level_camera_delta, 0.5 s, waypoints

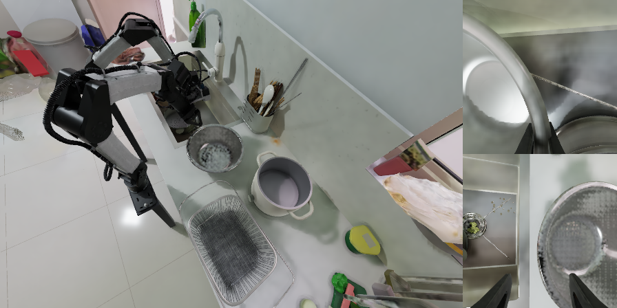R -78 588 515, 52 85 6, 49 -25 -83, 60. L -174 870 937, 16 94 31, 50 20 -84, 13. Camera 953, 10 85 52, 99 -11 0

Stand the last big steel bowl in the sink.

R529549500500499500501 L499499500500500501531
